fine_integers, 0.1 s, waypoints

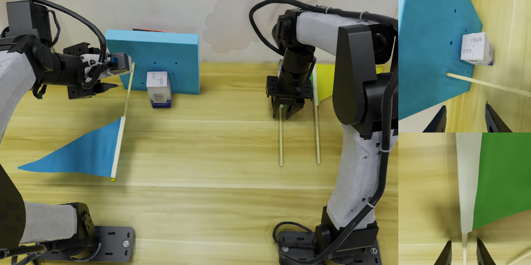R 315 -181 16, -27 2 -96, -7 -100 0, 26. L 328 210 148, 45 -47 -75, -88 -13 -45, 42. Camera -83 -1 720, 44 3 -90, 3 -100 -2
31512,-18094,1553,-30981,1093,4346,2603,32848,21012,14829,20811,-20549,10947,4205

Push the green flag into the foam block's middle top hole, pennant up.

30982,-18270,1190,-31002,1059,4468,2552,32764,20922,14925,20855,-20567,10966,4169
